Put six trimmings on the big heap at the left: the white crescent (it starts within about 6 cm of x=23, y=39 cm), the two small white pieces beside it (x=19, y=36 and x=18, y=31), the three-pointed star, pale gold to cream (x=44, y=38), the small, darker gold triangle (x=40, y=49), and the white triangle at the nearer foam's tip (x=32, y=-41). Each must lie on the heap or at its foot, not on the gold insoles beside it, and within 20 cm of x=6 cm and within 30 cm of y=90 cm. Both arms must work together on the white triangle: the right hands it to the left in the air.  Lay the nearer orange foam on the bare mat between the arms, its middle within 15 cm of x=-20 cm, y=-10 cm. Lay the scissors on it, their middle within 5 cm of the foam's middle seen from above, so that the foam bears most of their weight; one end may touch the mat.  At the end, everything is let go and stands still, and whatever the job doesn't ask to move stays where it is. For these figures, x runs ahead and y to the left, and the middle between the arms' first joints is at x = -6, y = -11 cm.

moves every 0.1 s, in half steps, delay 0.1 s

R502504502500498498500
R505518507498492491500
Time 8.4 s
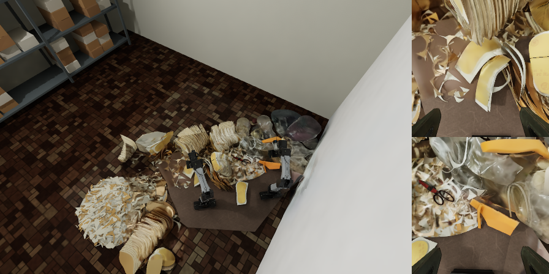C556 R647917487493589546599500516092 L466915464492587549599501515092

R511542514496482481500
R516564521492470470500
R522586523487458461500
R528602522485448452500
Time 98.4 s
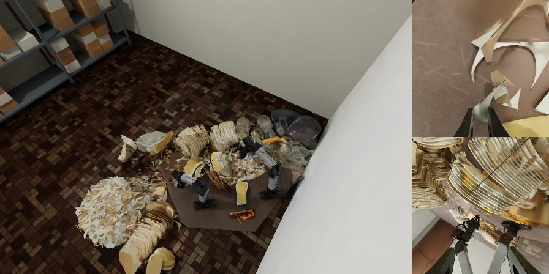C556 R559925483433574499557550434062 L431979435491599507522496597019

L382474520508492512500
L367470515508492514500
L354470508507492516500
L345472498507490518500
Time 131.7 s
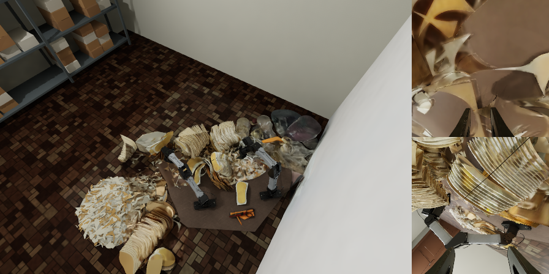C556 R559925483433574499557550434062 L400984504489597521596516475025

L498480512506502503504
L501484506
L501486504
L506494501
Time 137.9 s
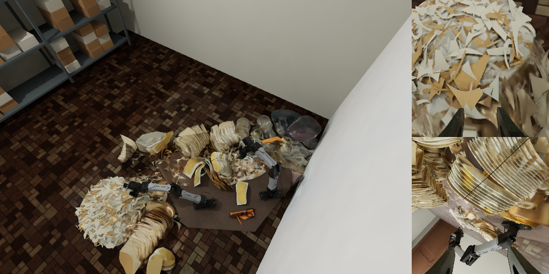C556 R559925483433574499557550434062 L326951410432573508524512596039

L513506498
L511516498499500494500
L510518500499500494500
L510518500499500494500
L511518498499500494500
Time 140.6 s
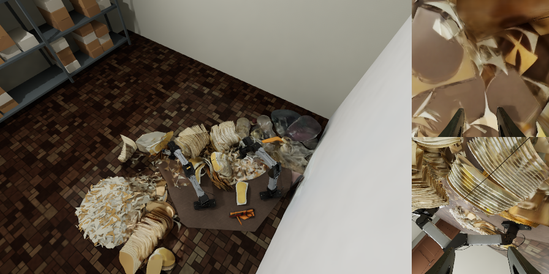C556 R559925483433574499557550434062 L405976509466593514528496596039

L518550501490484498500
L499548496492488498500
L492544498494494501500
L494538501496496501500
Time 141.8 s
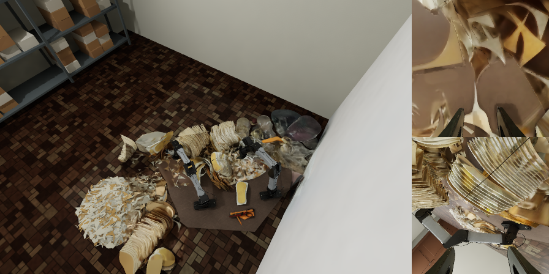C556 R559925483433574499557550434062 L409983511466594508520499598039

L503500496
hold
hold
hold
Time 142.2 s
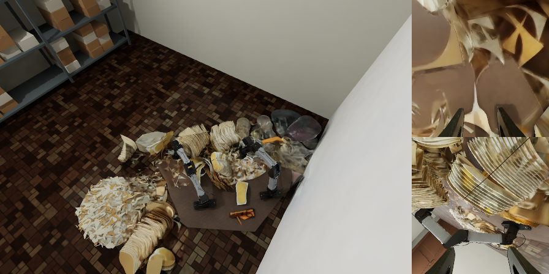C556 R559925483433574499557550434062 L409982511466594508520499598039

L501512496499498496485
L502524492497498493485
L502534492496498491493
L502542488494496489500
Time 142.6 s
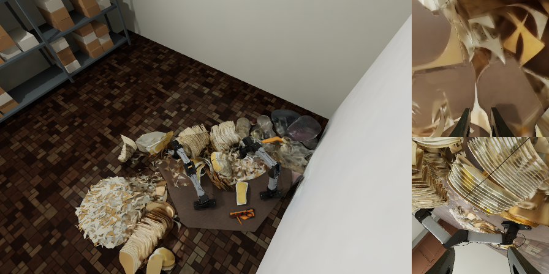C556 R559925483433574499557550434062 L409983511466594507520500598025

L502538492496496489500
L500532498502498492500
L499524504505498497500
L502522500
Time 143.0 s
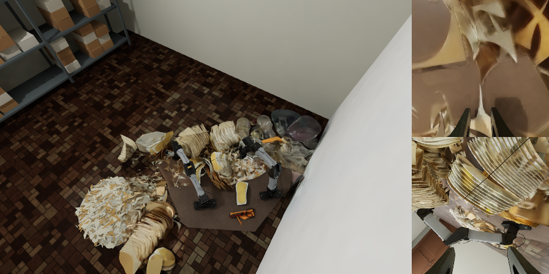C556 R559925483433574499557550434062 L410988509468595504520502598025

L505516497
L502508498
L502506498
L502506498
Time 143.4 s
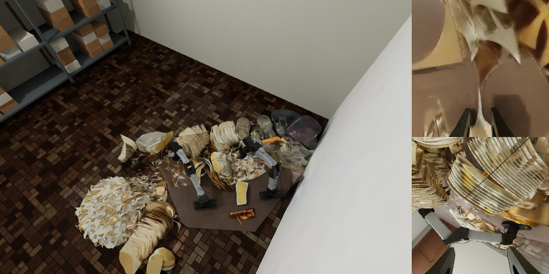C556 R559925483433574499557550434062 L410991509469595504520503598025

hold
hold
L502500500
hold
L502504498
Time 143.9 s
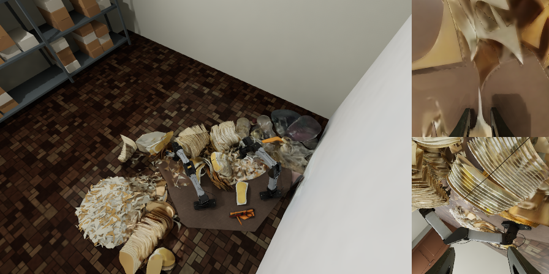C556 R559925483433574499557550434062 L410991509469595504520503598025

L502510498
L502512498501498496500
L503512496
L502512498
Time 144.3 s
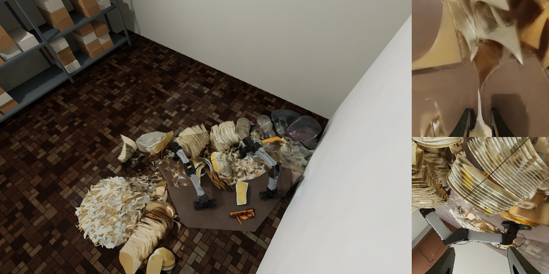C556 R559925483433574499557550434062 L410992509469595505519501598025

L502512498
L502512498
L502512498
L502512498
L502512498
L502510500
L502510500
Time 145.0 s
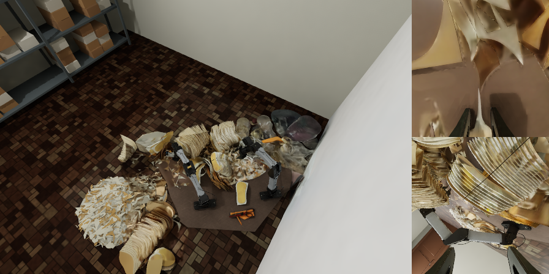C556 R559925483433574499557550434062 L410992509470595505519501598025

L502510500
L502510500
L502510498
L502510498
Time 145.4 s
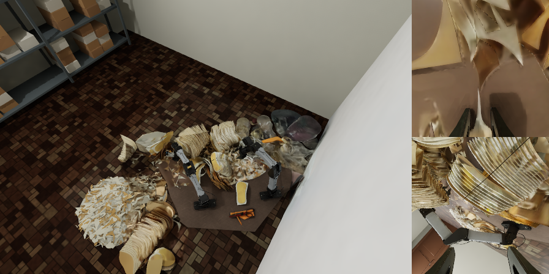C556 R559925483433574499557550434062 L410992509470595505519500598025

L503510496
L503510496
L503510496
L503510496498502500480
L503508496498500500481
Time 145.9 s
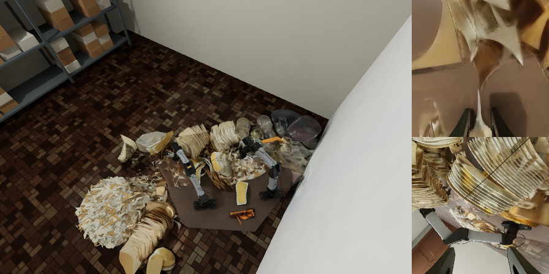C556 R559925483433574499557550434062 L410992509470595505519500598019

L503510494496500499493
L503510496
L505510497
L505508497
L501506504500502500500
L498500510502502500500
L498496510
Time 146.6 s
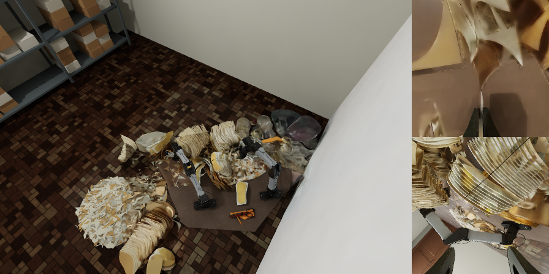C556 R559925483433574499557550434062 L409992509469595505519501598007

L498490510504500501500
L498476510506500503500
L498462510507500503500
L498446510509502506500
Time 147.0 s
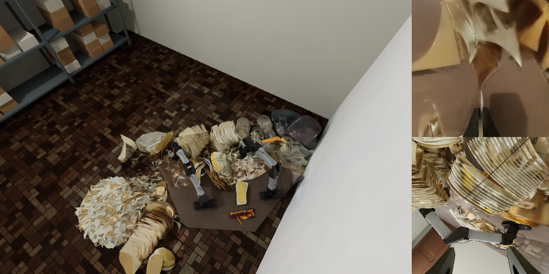C556 R559925483433574499557550434062 L409992510470595505519501598007

L498430510511502506500
L498432508509502506500
L498432508509500506500
L496432511511500506500
L495432513511500506500
L495432513513500507500
L493432517515500509500
L491434515513500509500
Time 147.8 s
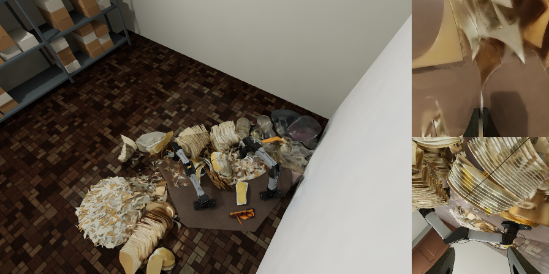C556 R559925483433574499557550434062 L410992509471596504519502598007

L491442513511500508500
L494464509507500505500
L495484503
L496496501
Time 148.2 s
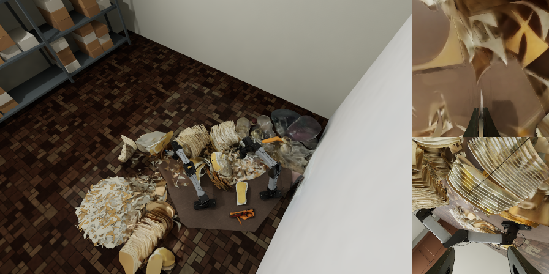C556 R559925483433574499557550434062 L409984511468594509519497598007

L498496502
hold
hold
hold
hold
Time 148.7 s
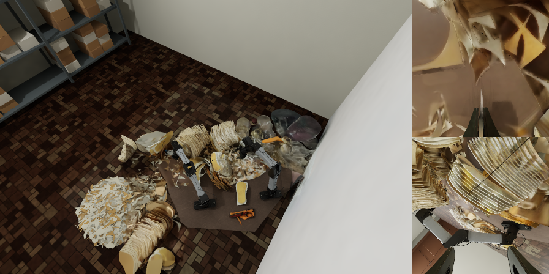C556 R559925483433574499557550434062 L409983511468594509519497598007

hold
L487498491
L456488475502496500500
L412474450507492503500
L358454413511486504500
L319440373515484507500
L305434340515484507500
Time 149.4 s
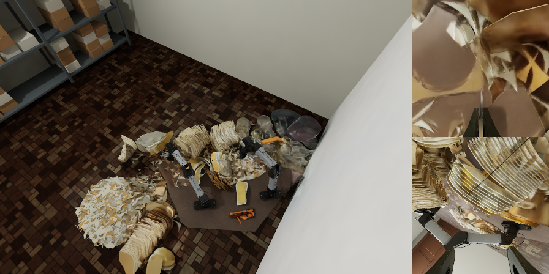C556 R559925483433574499557550434062 L393978502464592511511492599007

L309428312514486511500
L321424288512488512500
L337416272511490518500
L359412265510492522500
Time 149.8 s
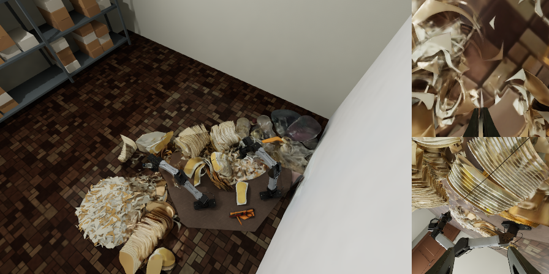C556 R559925483433574499557550434062 L358965466454588511494484599007

L386410268508494524500
L420416283504498521500
L448434317500500518500
L466448363499504516500
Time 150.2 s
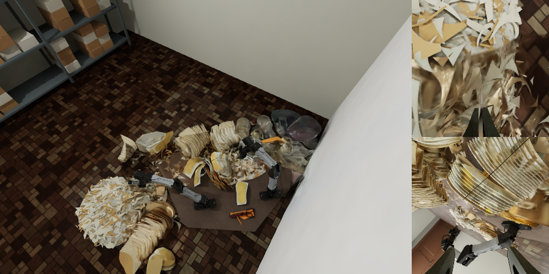C556 R559925483433574499557550434062 L338949422441581506482480596007

L483468419498508510500
L494488476499514504500
L498500510502514502500
L499502516504512501500
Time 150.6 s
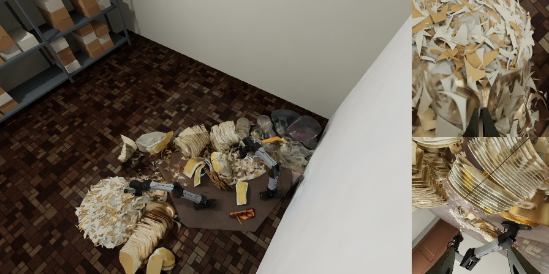C556 R559925483433574499557550434062 L334943405437578503480481596007

L499504514502510500500
L502508513502510498500
L502508513502508498500
L502508511502506498500
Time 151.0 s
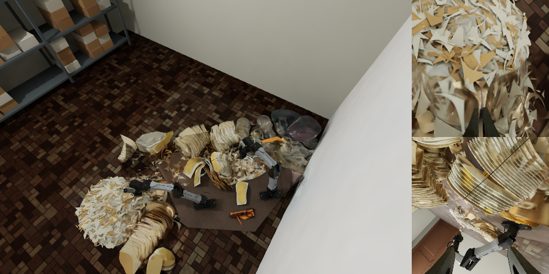C556 R559925483433574499557550434062 L334943406436577505484480597007

L501508506
L503510505
L504508503
L502506500
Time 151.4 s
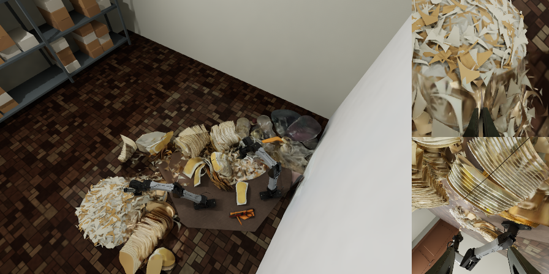C556 R559925483433574499557550434062 L334943407436577507486479597007

hold
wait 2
L486526497
L474552497
L476564495
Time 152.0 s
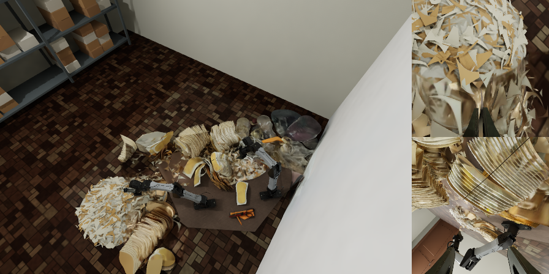C556 R559925483433574499557550434062 L333944408435575507486478597007

L479576494500500492500
L479586494498500489500
L476594495498500489500
L478594496498500489500
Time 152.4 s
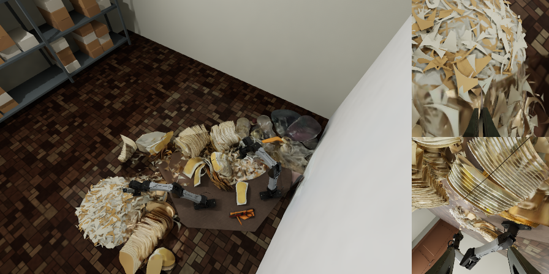C556 R559925483433574499557550434062 L330947408433574508487478597007

L485582495498500489500
L489576494498500487500
L493574493498500487516
L491568492500500490516
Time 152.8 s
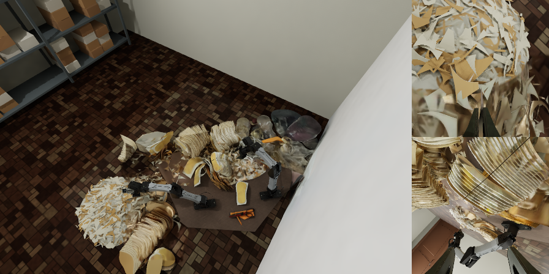C556 R559925483433574499557550434062 L328951408433574508487478597010

L495552493500500490510
L499548494500498490500
L505534493500498490500
L511522494500498490500
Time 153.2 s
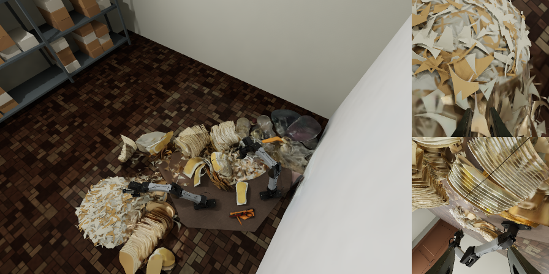C556 R559925483433574499557550434062 L328952408433574508488478597022

L517508495500498492500
L517490495499498494500
L515488495
L507486495
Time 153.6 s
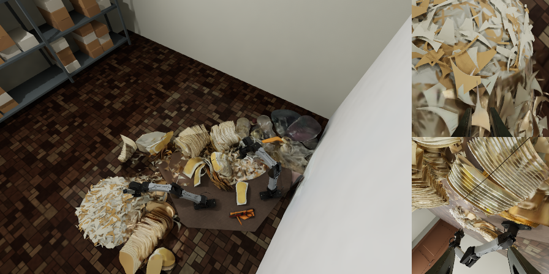C556 R559925483433574499557550434062 L330953408437577508487479597022

L499484496
L499486494
L499486494
L499486494
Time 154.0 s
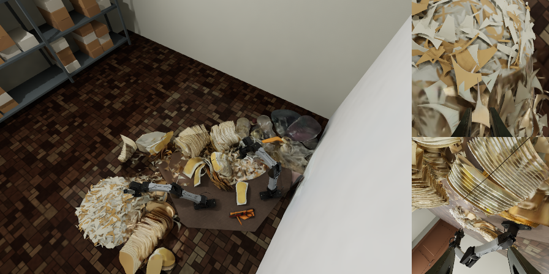C556 R559925483433574499557550434062 L331953408438578508487479597022

L499484496
L497484495
L496488497
L498494500
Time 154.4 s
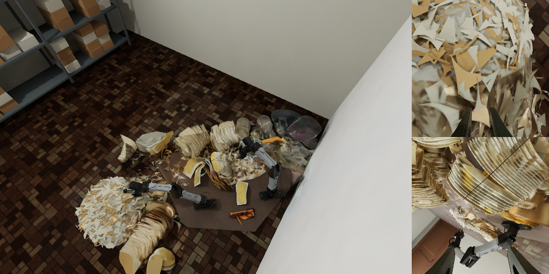C556 R559925483433574499557550434062 L331952408437577508487479597022

hold
hold
hold
L500504498
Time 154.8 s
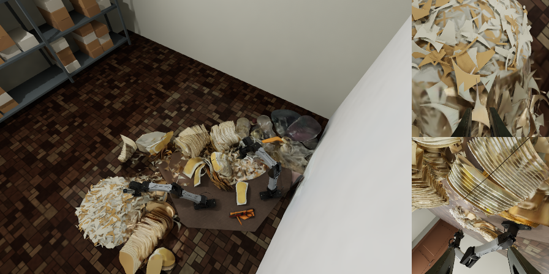C556 R559925483433574499557550434062 L330951408437577508487479597022

L500504500
L503506505498502498500
L511512516495510495500
L524518533489520494500
L541528553482532490500
L564540580474548485500
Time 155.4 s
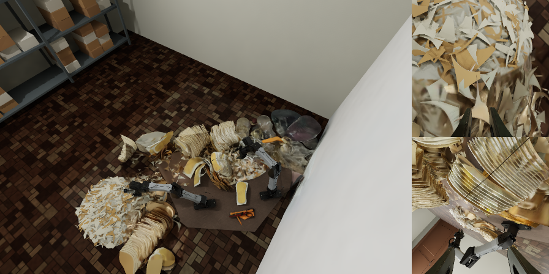C556 R559925483433574499557550434062 L331951408438578508488480597022

L579552597467560481500
L597562598461572478500
L616570596458580475500
L631574589456588475500
